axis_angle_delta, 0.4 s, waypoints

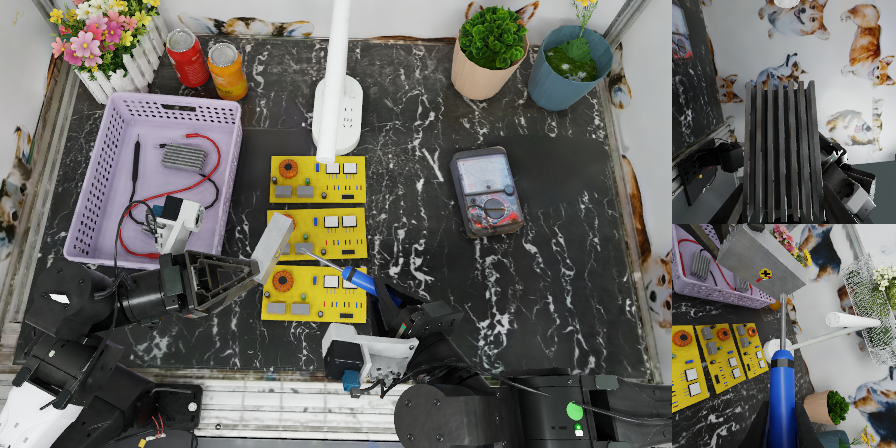R 128 -61 325, 77 51 -39, 58 -28 77, 17. L 151 92 314, 25 -97 4, -10 1 99, 44. Camera -2 -3 895, 35 -1 -94, 2 -100 2

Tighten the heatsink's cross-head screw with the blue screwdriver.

right position: 0.6 1.0 -0.2; rotation: -0.01 -0.01 1.00 3.6; gripper: 0.0
left position: -0.1 0.0 0.0; rotation: -0.71 0.65 0.27 0.3; gripper: 0.0
